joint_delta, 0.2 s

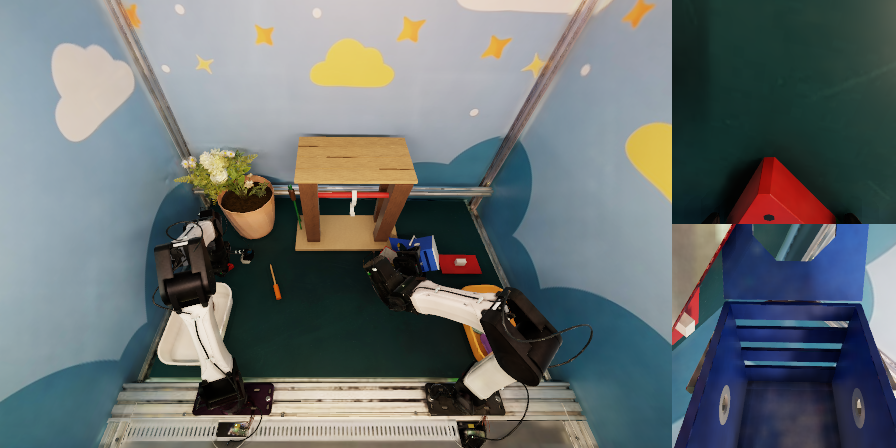R joints 43 93 49 -11 74 -72, 346 -218 169, 75 -62 -23, 53 34 78, 74. L joints 18 125 91 -51 -5 96, 402 444 15, 3 12 -99, -98 -16 -5, 55. Camera -105 57 884, 64 -2 -77, 0 -100 2

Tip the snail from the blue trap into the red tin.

R482474531333468731483 L500500500500500500482
